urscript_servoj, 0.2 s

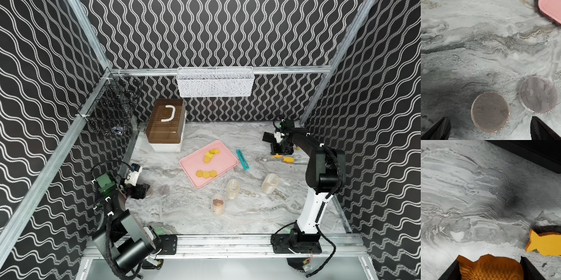R joints 1 116 88 -48 0 -2, 439 -320 71, 25 0 -97, 0 -100 0, 55. L joints 46 68 33 -30 33 48, 248 396 95, 62 -17 -77, -27 -96 0, 76. Camera -120 53 893, 63 0 -78, -1 -100 -1
servoj([0.0177, 2.0195, 1.5303, -0.8379, -0.0020, -0.0280]) # right
rq_move(104) # right
servoj([0.7964, 1.1793, 0.5818, -0.5265, 0.5778, 0.8454]) # left
rq_move(48) # left

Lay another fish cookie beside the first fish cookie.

servoj([0.0177, 2.0369, 1.4895, -0.7925, -0.0007, -0.0284]) # right
rq_move(120) # right
rq_move(47) # left
